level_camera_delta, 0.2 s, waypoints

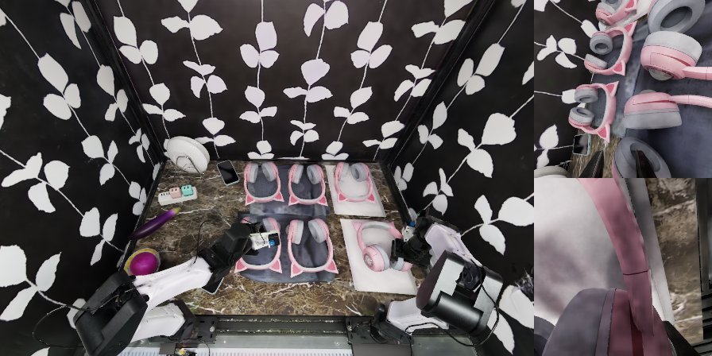R 490 827 311, 7 100 1, 94 -6 -34, 57. L -16 753 394, 47 48 74, 22 75 -63, 30. Camera 897, 1 77 64, 100 -2 0

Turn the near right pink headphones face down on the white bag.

R496502493496499502460 L462522477475478502499
